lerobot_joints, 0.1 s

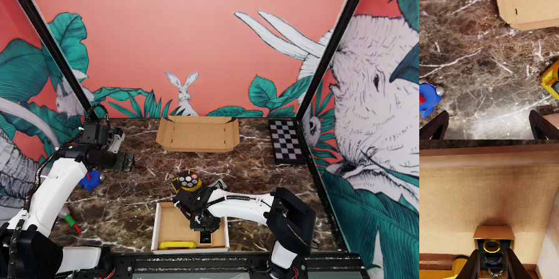R joints 65 95 61 -54 4 64, 134 -46 46, 6 1 -100, 1 -100 -1, 28. L joints -4 76 71 -54 2 5, 329 271 192, 49 -8 -87, -17 -99 -1, 95. Camera -126 -58 870, 64 -1 -77, -1 -100 0
{"right_j1.pos": 64.7, "right_j2.pos": 95.2, "right_j3.pos": 61.4, "right_j4.pos": -53.8, "right_j5.pos": 3.5, "right_j6.pos": 64.4, "right_grip.pos": 29, "left_j1.pos": -4.2, "left_j2.pos": 76.5, "left_j3.pos": 70.8, "left_j4.pos": -53.9, "left_j5.pos": 2.3, "left_j6.pos": 4.7, "left_grip.pos": 99}

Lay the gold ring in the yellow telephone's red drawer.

{"right_j1.pos": 64.5, "right_j2.pos": 96.1, "right_j3.pos": 59.9, "right_j4.pos": -51.5, "right_j5.pos": 3.5, "right_j6.pos": 64.2, "right_grip.pos": 29, "left_j1.pos": -4.2, "left_j2.pos": 76.5, "left_j3.pos": 70.8, "left_j4.pos": -53.9, "left_j5.pos": 2.3, "left_j6.pos": 4.7, "left_grip.pos": 100}
